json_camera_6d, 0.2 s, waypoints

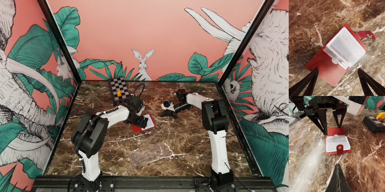R 116 129 970, -85 46 24, -23 -75 62, 0. L -35 172 939, 26 44 86, 90 21 -38, 92. Camera 878, 2 -63 -77
{"right": {"position": [0.116, 0.129, 0.970], "rotation": [-0.473, -0.475, -0.743, -0.229, -0.748, 0.623], "gripper": 0.000}, "left": {"position": [-0.035, 0.172, 0.939], "rotation": [0.349, -0.874, 0.339, 0.900, 0.211, -0.381], "gripper": 0.092}}

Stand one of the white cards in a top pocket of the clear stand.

{"right": {"position": [0.073, 0.149, 0.960], "rotation": [-0.402, -0.456, -0.794, -0.345, -0.727, 0.593], "gripper": 0.000}, "left": {"position": [-0.033, 0.146, 0.922], "rotation": [0.570, -0.821, -0.032, 0.670, 0.488, -0.559], "gripper": 0.093}}
